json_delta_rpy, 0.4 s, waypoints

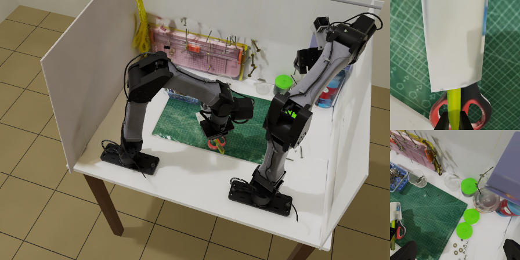R 328 -266 324, 54 38 -75, 52 -85 -6, 92. L 169 -24 36, 13 11 -98, 66 -75 0, 13. Camera -547 -192 1083, 56 19 -81, 32 -95 0

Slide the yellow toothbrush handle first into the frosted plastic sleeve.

{"right": {"position": {"x": -0.2, "y": 0.2, "z": 0.0}, "rotation": {"roll": 0.0, "pitch": 0.0, "yaw": 0.1}}, "left": {"position": {"x": 14.8, "y": 10.4, "z": 1.0}, "rotation": {"roll": 0.0, "pitch": 0.0, "yaw": 1.7}, "grip": 0.09}}
